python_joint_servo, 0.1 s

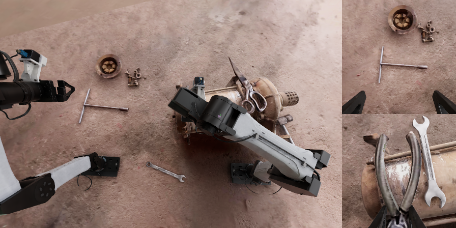R joints 61 107 114 -82 19 58, 242 -64 238, 40 5 -91, 0 -100 -5, 32. L joints 13 76 98 -83 6 11, 277 427 313, 48 0 -88, 0 -100 0, 95. Camera 82 3 774, 25 3 -97, 5 -100 -2
right.servo_j([1.056, 1.872, 1.985, -1.427, 0.336, 1.020])
right.gripper.move(0.032)
left.servo_j([0.230, 1.334, 1.705, -1.452, 0.105, 0.199])
left.gripper.move(0.095)

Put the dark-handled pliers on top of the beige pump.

right.servo_j([1.046, 1.903, 1.955, -1.418, 0.308, 1.007])
right.gripper.move(0.000)
